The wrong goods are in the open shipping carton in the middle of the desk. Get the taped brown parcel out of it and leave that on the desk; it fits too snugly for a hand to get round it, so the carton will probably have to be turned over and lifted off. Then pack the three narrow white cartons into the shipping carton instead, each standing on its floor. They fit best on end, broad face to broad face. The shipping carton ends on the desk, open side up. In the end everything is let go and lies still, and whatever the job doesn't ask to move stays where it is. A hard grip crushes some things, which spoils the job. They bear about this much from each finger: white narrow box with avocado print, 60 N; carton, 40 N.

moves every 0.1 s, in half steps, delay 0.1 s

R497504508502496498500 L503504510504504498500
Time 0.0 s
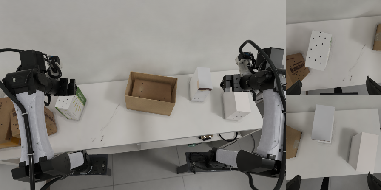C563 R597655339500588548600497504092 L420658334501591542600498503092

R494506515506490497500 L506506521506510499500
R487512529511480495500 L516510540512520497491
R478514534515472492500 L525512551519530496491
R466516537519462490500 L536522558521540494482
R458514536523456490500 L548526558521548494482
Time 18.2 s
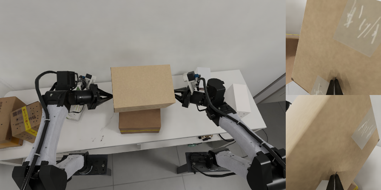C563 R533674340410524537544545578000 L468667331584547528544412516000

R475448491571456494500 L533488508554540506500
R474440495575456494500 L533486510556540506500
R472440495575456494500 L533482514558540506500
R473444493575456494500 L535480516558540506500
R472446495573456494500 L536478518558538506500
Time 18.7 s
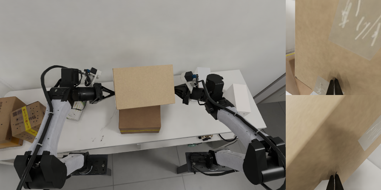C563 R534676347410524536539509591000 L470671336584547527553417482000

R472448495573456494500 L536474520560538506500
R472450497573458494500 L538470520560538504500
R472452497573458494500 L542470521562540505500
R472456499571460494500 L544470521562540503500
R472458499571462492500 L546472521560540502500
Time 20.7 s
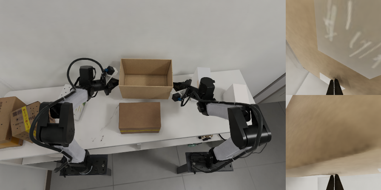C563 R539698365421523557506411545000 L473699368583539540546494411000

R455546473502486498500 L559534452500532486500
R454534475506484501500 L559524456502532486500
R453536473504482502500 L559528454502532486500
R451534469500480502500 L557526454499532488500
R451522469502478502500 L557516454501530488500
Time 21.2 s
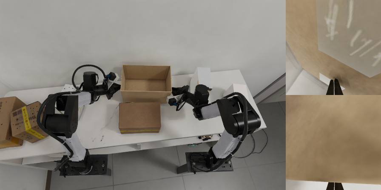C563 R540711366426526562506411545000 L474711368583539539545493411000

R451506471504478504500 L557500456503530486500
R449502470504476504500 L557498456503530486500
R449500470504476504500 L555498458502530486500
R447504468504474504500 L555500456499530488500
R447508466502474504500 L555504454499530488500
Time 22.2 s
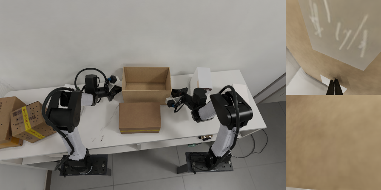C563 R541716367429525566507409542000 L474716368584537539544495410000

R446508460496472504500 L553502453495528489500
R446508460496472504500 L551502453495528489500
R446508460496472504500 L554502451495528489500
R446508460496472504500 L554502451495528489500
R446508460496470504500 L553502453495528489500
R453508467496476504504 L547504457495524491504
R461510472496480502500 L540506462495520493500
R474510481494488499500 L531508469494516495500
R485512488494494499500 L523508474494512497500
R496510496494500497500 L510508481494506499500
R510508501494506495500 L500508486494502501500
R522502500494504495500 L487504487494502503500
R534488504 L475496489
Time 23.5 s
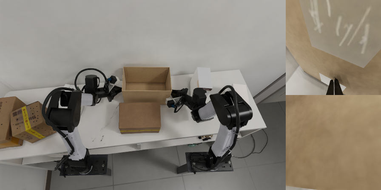C563 R541718366430528565507411546000 L474717367585538537543492410000

R529478507 L476488499
R523472511508504499500 L479478508510500501500
R518474502502506498500 L479470508510498503500
R521472496498510500500 L475462503508496505500
R530464487492516501500 L472452501507492507500
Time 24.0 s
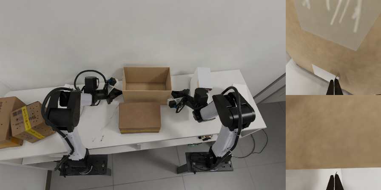C563 R543719365430532564506413550000 L473719363585541533541487410000

R538462480484524502500 L468446501509490507500
R548464469477532504500 L463446490505488509500
R554466462475538503500 L456450481501486512500
R559476458474540503500 L452448475500484514500
R561484458472542501500 L448444474504484517500
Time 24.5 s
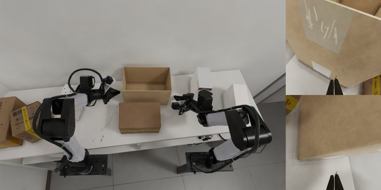C563 R549716353438545564515427566000 L469710358583544535545483412000

R560490464472544501500 L445444472504482517500
R562492468474544501500 L443446470504482517500
R561492472474544501500 L441446469504480519500
R561496472472544501500 L439448469506480519500
R563492477472546499500 L437448471508478519500
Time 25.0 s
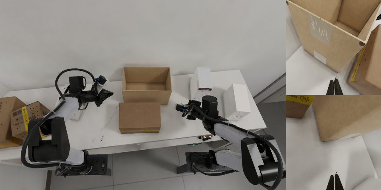C563 R557717342450561562529444578000 L461700351577551539554483417000

R562486481474546499500 L437448471508478519500
R561470493478546498500 L435448471508478519500
R560452504482546498500 L434446475510478519500
R559438514484546496540 L430442480514476520500
R559434514484546496540 L429434484516476522500
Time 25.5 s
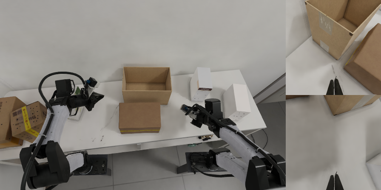C563 R567719331467580550549470582018 L450691342566557549566486426000

R561428517486546497540 L427430490518474522540
R561424517486546497540 L426428492520474524540
R562418523487546495540 L424434492518474524540
R562414525487546495523 L424436492516472524540
R565416529485546494508 L422440494514472524540
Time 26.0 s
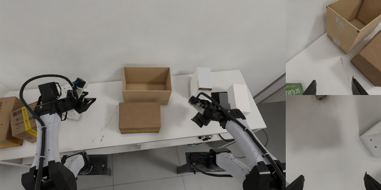C563 R575710328478589540567484573086 L440682338554559560577494436059

R567418529483546494500 L424444492512472521522
R571418536485546492500 L422454496510472521507
R574420540485546492500 L422462496508470519500
R580424545487546493500 L424470496504470519500
R585430547487546493500 L424474494502470518500
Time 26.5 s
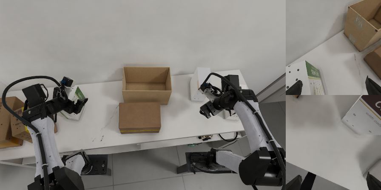C563 R587696332489597524586497551090 L426676337537561570588502452091

R566448537493534491500 L442474496502478514500
R568456538495532491500 L446484496499478512500
R577458536491534493500 L444492496497476510500
R575462536493530493500 L448494496495478510500
R581468537493530491500 L448500498493478507500
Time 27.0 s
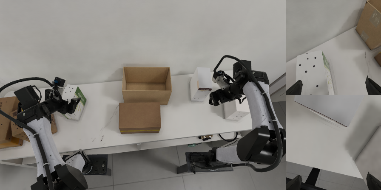C563 R597690339493599515594502533090 L418677336528563572592503462091

R587470536493532491500 L448504498493478507500
R587474536493532491500 L448502498495478506500
R591482532493532491500 L452502497495480506500
R594488528493530491500 L458508497493482505500
R599492529493530491500 L460514496491482505500
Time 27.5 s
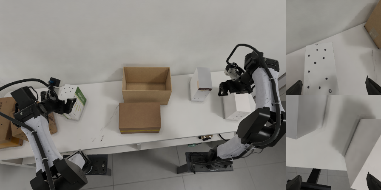C563 R612688346495600507599504512090 L412681336521567571596501471091

R576490518495522489500 L466508496493484505500
R569492511497520490500 L468508495496486504500
R566490507497518492500 L470508495496486504500
R570492508497518492500 L473510493496488504500
R566496507497516492500 L475510493494488503500
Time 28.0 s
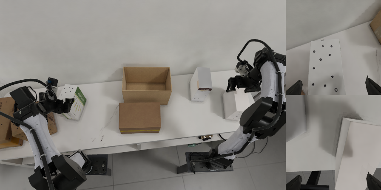C563 R622690349496600503600504499090 L409682336518569570597500475091

R556496504497514492500 L477510491494490503500
R544490501499510492500 L479508492496490504500
R540490498499508492500 L479506492496490504500
R540488498499508492500 L479508492496490504500
R542490499499508492500 L479510492496490504500
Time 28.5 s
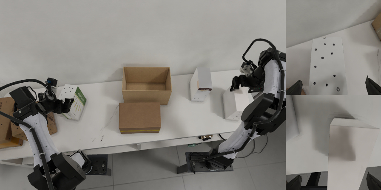C563 R628691350496600501600504492090 L408683336518570569597498477091

R542492499497508492500 L477512491496490504500
R542492499497508492500 L477512491496490504500
R540492498499508492500 L479512490496490504500
R534490498501506492500 L481510490496490504500
R531488495501504492500 L483508492496492504500
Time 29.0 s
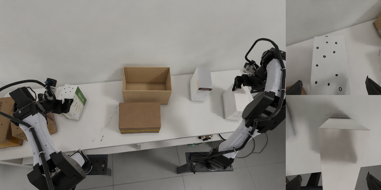C563 R630692351496600500599504489090 L407685336517571568598498478091

R526486497501502492500 L483504492498492504500
R526486497501502490500 L483504492498492504500
R526488497501502490500 L483504492497492506500
R526488497501502492500 L489502493498494504500
R523488496501502494500 L492500495
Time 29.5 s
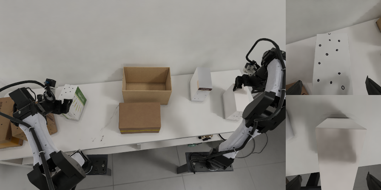C563 R632692351497600500599503488090 L406685335515572568598498481091

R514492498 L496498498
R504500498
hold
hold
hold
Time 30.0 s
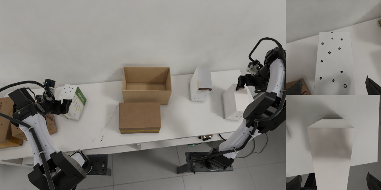C563 R634691350500600500599500487090 L405685335513572568598499482091

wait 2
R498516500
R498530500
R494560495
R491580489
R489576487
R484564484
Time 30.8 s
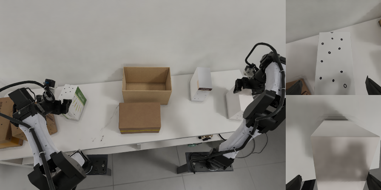C563 R636699351503600501599497487090 L405685335513572568598499482091

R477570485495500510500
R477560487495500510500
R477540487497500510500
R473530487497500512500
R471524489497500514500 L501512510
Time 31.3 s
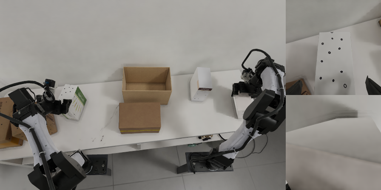C563 R637708351506600500599494487091 L405685335513572568598499482091

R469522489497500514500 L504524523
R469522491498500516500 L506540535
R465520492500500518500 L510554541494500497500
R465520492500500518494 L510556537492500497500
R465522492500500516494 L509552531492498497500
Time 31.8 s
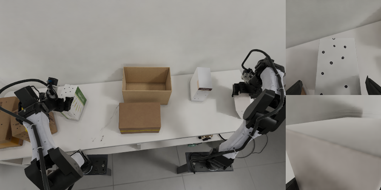C563 R638708351508600500599492487091 L405690341512570570598501481091

R467520492498500516488 L506536517494498497500
R465520492498500518488 L503524506494498497500
R466520494498500518488 L502514502
R466520494498500518494 L502510504
R464502494498500518494 L502510504
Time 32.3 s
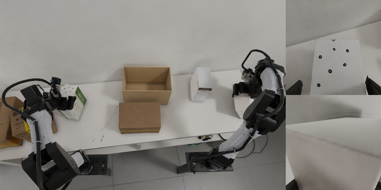C563 R638708351508600500599492487088 L406694344513571569598500483091

R466486494498500518494 L502510504
R462456496502500518504 L502508504498500502494
R465432504509500513500 L502504502498500502494
R476428514513500507504 L502504500498500500488
R464430516532498503504 L500504500498500500488
